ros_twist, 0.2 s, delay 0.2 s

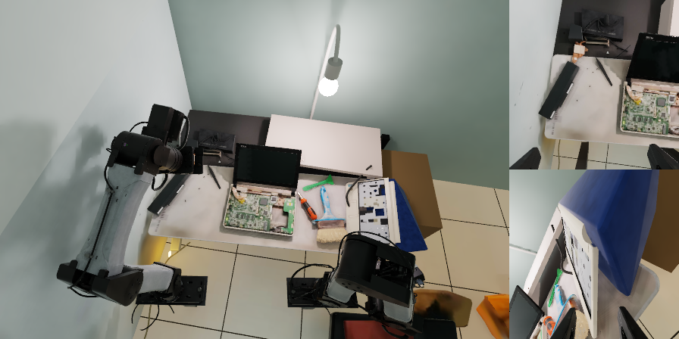R 103 -397 59, 91 -26 -33, -42 -44 -79, 39. L 276 174 301, 46 0 -89, 2 -100 1, 95. Camera -121 -34 931, 51 2 -86, 2 -100 -1

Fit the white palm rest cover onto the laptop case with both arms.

right_twist: {linear: {x: 0.000, y: 0.002, z: -0.002}, angular: {x: 0.00, y: 0.00, z: 0.00}}
right_gripper: {position: 0.038}
left_twist: {linear: {x: 0.000, y: 0.000, z: 0.000}, angular: {x: 0.00, y: 0.00, z: 0.00}}
left_gripper: {position: 0.095}
